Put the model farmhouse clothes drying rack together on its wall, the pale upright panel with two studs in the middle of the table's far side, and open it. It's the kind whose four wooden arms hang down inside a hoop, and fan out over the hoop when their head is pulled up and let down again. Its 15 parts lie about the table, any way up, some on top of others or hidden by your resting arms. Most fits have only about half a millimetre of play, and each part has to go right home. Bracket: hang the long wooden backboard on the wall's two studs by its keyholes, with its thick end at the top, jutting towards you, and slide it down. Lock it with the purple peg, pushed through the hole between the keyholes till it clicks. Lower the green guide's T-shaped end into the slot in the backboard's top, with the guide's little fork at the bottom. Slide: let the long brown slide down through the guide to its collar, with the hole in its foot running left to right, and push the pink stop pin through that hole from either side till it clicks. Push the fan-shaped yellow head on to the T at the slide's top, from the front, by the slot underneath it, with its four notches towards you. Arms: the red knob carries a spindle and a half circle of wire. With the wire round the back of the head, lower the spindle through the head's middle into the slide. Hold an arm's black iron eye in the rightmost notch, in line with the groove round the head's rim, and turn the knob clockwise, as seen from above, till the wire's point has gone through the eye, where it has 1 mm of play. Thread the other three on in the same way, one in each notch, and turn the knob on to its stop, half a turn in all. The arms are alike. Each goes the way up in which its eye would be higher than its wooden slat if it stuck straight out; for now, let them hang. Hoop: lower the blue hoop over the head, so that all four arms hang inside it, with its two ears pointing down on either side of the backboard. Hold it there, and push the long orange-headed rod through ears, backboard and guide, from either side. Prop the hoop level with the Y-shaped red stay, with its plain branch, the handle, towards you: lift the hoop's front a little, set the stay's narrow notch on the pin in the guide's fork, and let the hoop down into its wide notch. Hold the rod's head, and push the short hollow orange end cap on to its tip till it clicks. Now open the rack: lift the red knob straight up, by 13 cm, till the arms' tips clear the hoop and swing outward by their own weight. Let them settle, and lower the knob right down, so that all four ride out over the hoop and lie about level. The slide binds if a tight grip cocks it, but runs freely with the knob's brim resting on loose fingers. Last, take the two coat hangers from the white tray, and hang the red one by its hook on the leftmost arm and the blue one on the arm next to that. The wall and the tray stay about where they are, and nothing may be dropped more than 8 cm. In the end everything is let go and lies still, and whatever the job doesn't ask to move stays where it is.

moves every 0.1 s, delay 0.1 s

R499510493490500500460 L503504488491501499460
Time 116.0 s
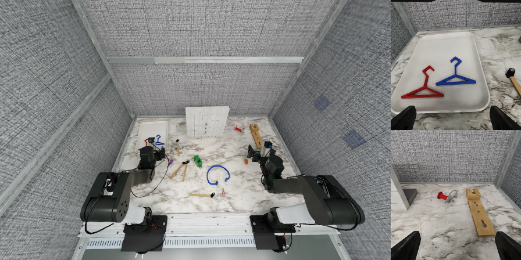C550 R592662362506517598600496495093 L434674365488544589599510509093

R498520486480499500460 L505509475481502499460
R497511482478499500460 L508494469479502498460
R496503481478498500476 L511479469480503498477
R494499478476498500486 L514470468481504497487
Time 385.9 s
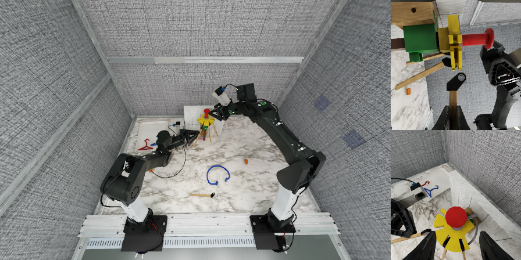C550 R519611384429550549556500583054 L504633364591492540496401489010

L501505503
L501506503
L500505503
L500505503
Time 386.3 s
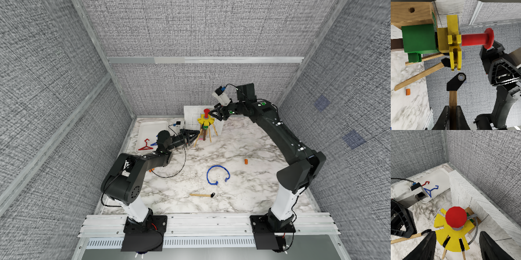C550 R519611384429550549556500583054 L505633364591491540496401488010

L500505503
L500503502
L500501501
L499500501
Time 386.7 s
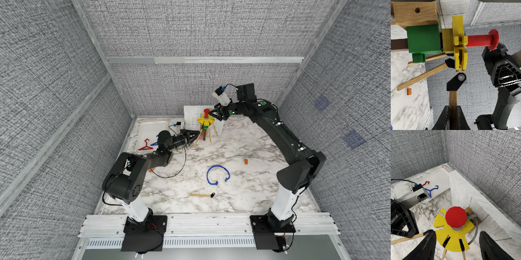C550 R519611384429550549556500583054 L505635364591492540496401489010

hold
L500500503
L500499506
L501500508
L501501509
L502503508
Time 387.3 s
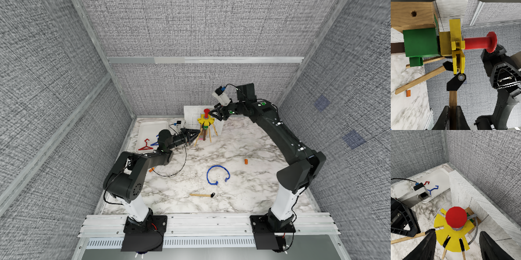C550 R519611384429550549556500583054 L505634366591491540496401488010

L502503508
L501503506
L501503503
L500504501
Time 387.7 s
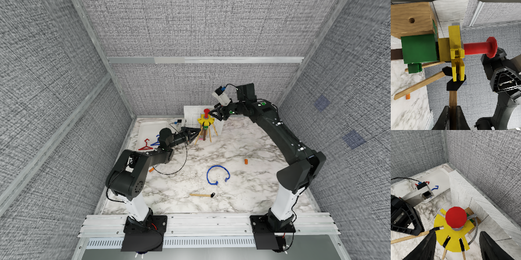C550 R519611384429550549556500583054 L506633368591491540495401488010

L500504501
L500504501
L500504501
L500504501
L500503501
L500502500
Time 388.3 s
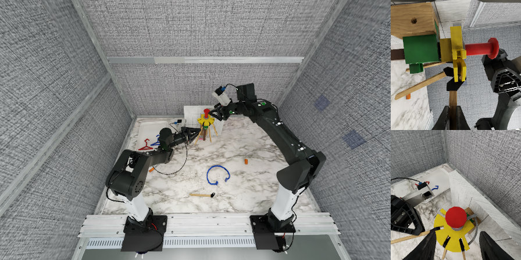C550 R519611384429550549556500583054 L506634368591491541496401489010

hold
hold
hold
hold
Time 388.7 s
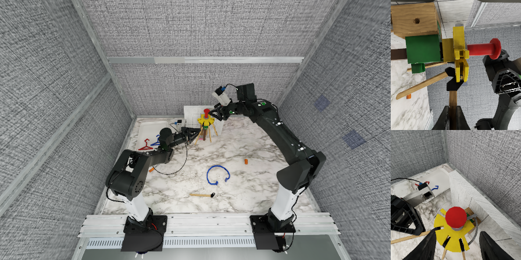C550 R519611384429550549556500583054 L506634368591492541496401490010

R493504505
R487508510501501500500
R482513513
R478522513499500500500
R482522511
R488517509
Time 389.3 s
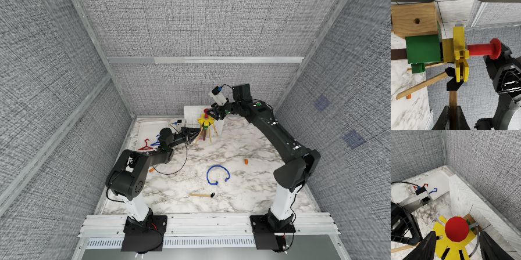C550 R515613387428549550556498583054 L506634368591492541496401490010

R493510506
R496506504
R496506503
R496507502
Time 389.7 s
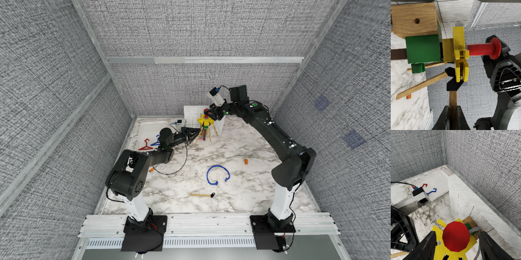C550 R514614388428549550556498583054 L506634368591492541496401490010

R496508502
R496508502
R496508502
R498506501
R499503501
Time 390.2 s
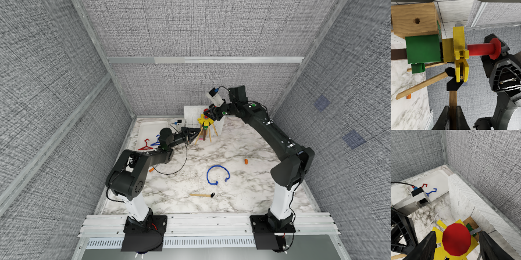C550 R513616388429549550556499583054 L506634368591492541496401490010

hold
hold
hold
R500501500499499500460
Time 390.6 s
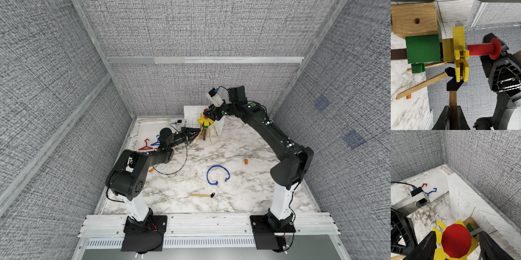C550 R513616389429549550557499582054 L506634368591492541496401490010

R500501500499499500460
R500501499499499499465
R501501498499499499467
R501501498499499499467
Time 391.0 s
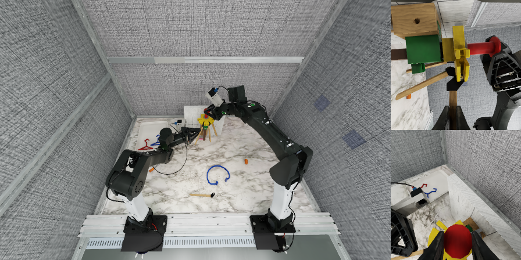C550 R512616389429549550557499582034 L506634368591492541496401490010

R501501498499499500467
R501501498
hold
R500501498
R500501498
R500501498
R500501498
R499501498
R499501498
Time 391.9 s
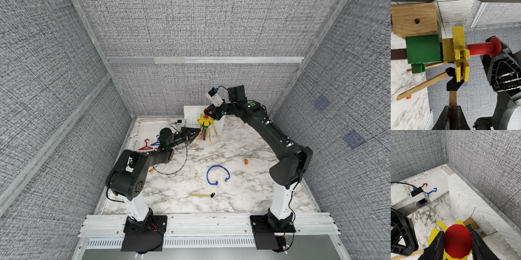C550 R512616389428550549556499583034 L506634368591492541496401490010

R499501498
hold
L500500500501500500509
hold
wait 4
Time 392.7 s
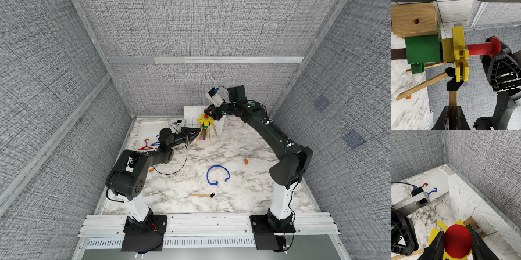C550 R512616389428550549556499583034 L506634368591492541496401489010

hold
hold
L500502500
L500502500
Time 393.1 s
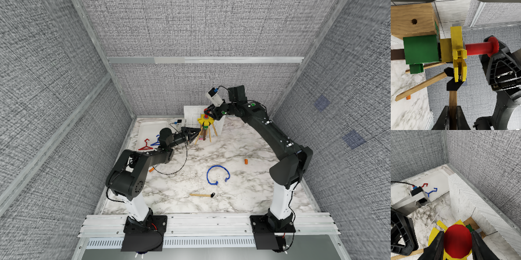C550 R512616389428550549556499583034 L506634368591491541496401488010

L500502500
L500502500
L500502500
L500502500
L500502500
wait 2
R501502500500507500490
R501502501500514500490
R501502501500520499490
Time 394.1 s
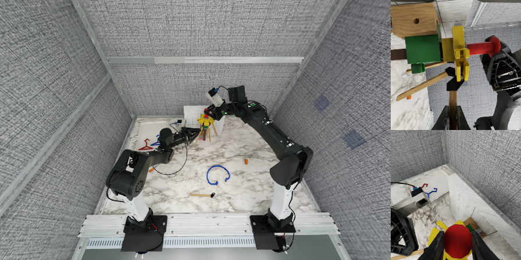C550 R513616389429549550557499582034 L506634368591492541496401489010

R501502502499524498490
R502502502499525499490
R502502502499526499490
R503502502499527500490
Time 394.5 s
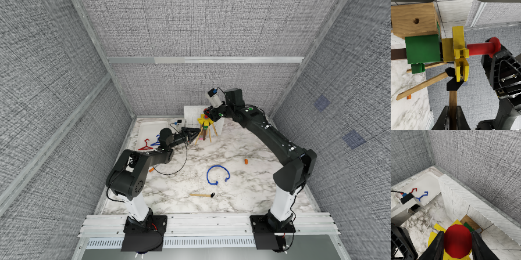C550 R513616389442549565574498568034 L506634368591492541496401489010

R503502502499527500490
R504502502500527500490
R504502502500527500490
R504502502500527500490
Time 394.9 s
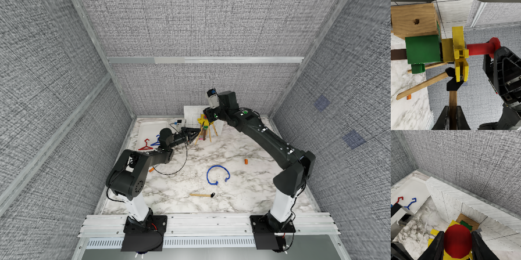C550 R513616389457550575586498551034 L506634368591492541496401489010

R504502502500527500490
R504502502500527499490
R504502502500527499490
R504502502500520499490
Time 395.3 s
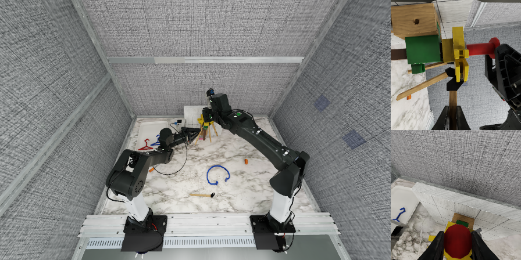C550 R513616389475550583595498530034 L506634368591492541496401489010

R504501501500513499490
R503501501501508499490
R502502501501506498490
R501502500501505497490
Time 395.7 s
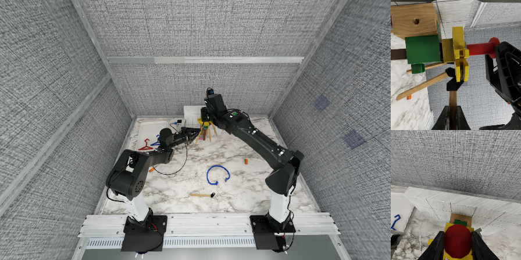C550 R514616389483550585598500520034 L506634368591492541496401489010

R501502500501504497490
R501502501501503497490
R501501501
R501501501
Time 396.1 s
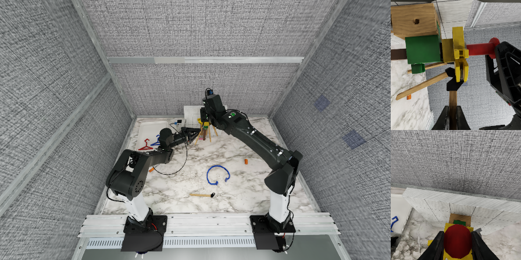C550 R513616389486550586599498517034 L506634368591492541496401489010

R501501501
R502501501
R502501501
R501501501
R501501501500500499518 L500500500500500500518
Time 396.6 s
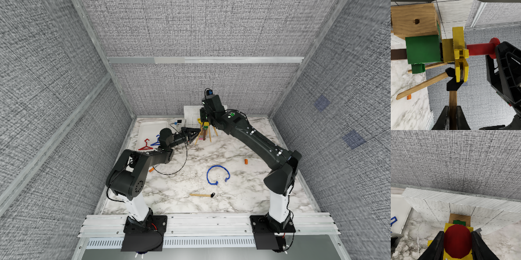C550 R513616389487550586599498516034 L506635368591492541496401489010

R501501501500500499518 L500500500500500500518
R501501501500500500516 L500500500499500500510
R500495503
R499490503503500503500
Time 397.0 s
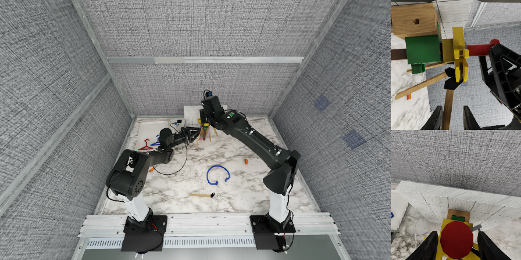C550 R514619388489553584599495516050 L506634368591492541496401489027

R499490503503500503500
R499490503503500503500
R499490503503500503500
R499491502503500502500
R499493501
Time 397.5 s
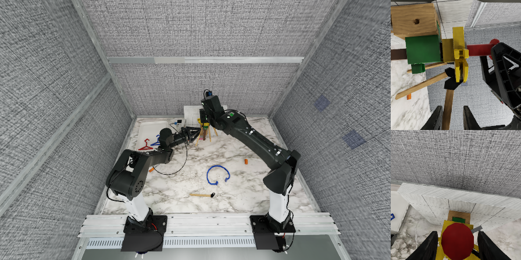C550 R513618389488551585599496516050 L506634368591492541496401489027

R500495500
R501496500
R501497499
R501498499
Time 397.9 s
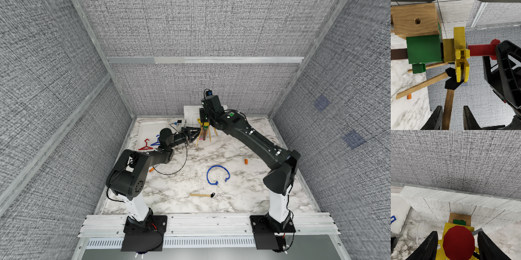C550 R513617389487550585599497516050 L506635368591492541496401489027

R501497499
R501498499
R501498499
R501498499
R501498499
R501498499
R501498499
R501498499
R502494491 L500503500503500499530
R504491483 L500507499504500499530
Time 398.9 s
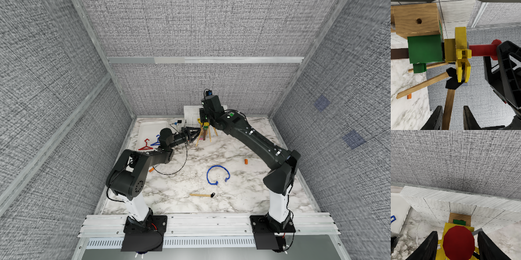C550 R513617389487550586599497517050 L506635368591492541496401490034

R505489480 L498516498504500499515
R502492480 L497528497502501500500
R500500487 L490532494502502501500
R500510493496501498500 L482529490503502502500
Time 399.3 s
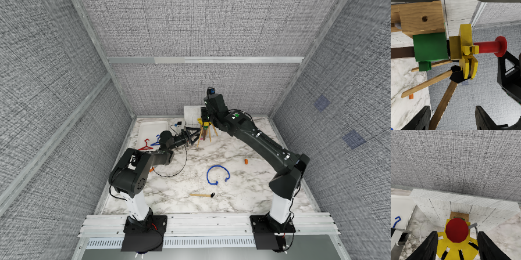C550 R514610384486547587598498517050 L506639367591491540495401488057

R501516497496501497500 L479528480510505507500
R500516498496501497500 L477529474516507511500
R500514498496501498500 L486535462524513518500
R500513499496501498500 L494538452530518522500
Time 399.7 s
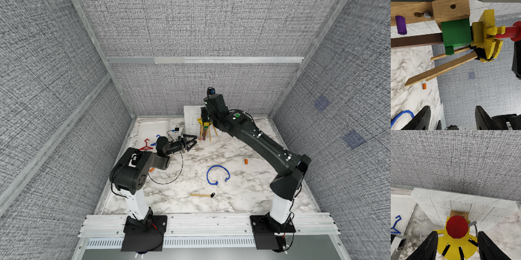C550 R514610383486547587599497517050 L500649361593496536502401484057

R499512499497501498500 L500535447532521523500
R498510500 L502531446533522522500
R498509500 L502529449532521521500
R498508501 L502532450530520521500
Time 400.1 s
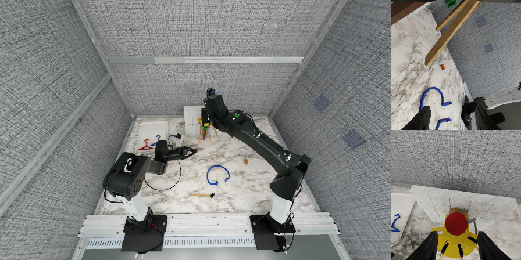C550 R515611383487549586599497516050 L500658347598509519517412455057

R499508502 L503535448530520523500
R499506502 L502537447530521524500
R499505502 L501540446532522527475
R499503501 L500543445534522530475
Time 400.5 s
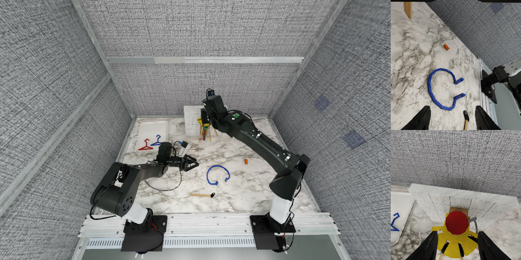C550 R514612383488550586599496516050 L502665332596526505522436426051

L499545443536522532487
L498546442537523533500
L497543445535522531500
L498539449532521528500
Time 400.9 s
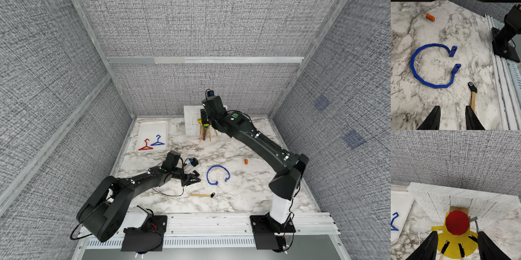C550 R514613383488550586599496516050 L505674313586552497513473405032

L496530461524516521500
L496522472517512515500
L494515489510505509500
L494510497505502506500
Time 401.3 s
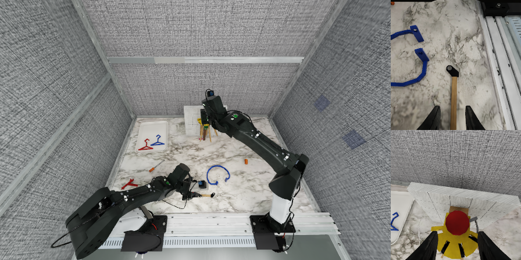C550 R514613383488550586599496516050 L506681299574567495495498400032

L494507500502500504500
L495505500501500503500
L496504499
L496504498
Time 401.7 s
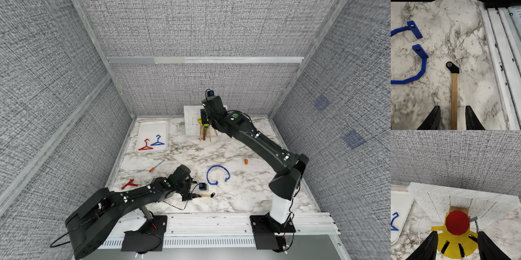C550 R514613383488550586599496516050 L505683299572569497495501400032

L497503498
L498502498
L498501499
L499501499
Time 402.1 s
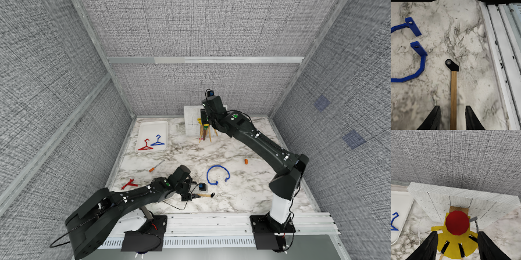C550 R514613383488550586599496516050 L505683299571571497495501400032

hold
hold
hold
hold
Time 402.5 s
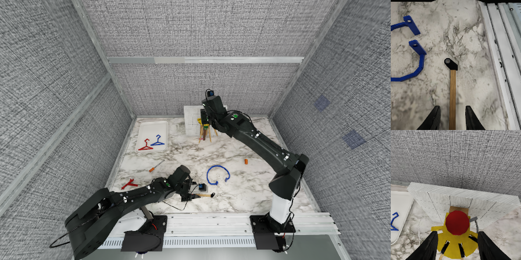C550 R514613383488550586599496516050 L504684299571571497495501400032

hold
hold
hold
hold
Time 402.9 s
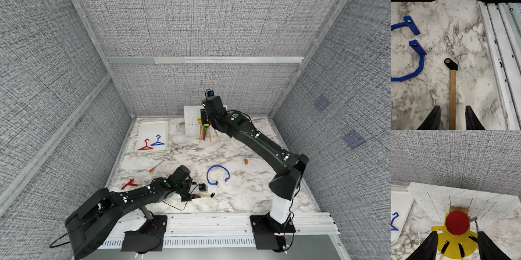C550 R514613383488550586599496516050 L504684299571571497495501400032

hold
hold
hold
hold
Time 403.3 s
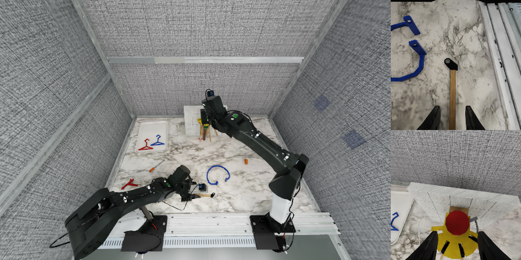C550 R514613383488550586599496516050 L504684299571571497495501400032

hold
hold
hold
hold
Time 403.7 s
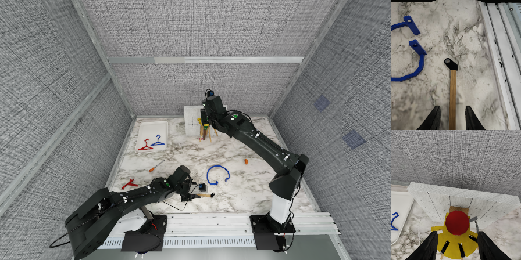C550 R514613383488550586599496516050 L504684299571571497495501400032

hold
hold
hold
hold
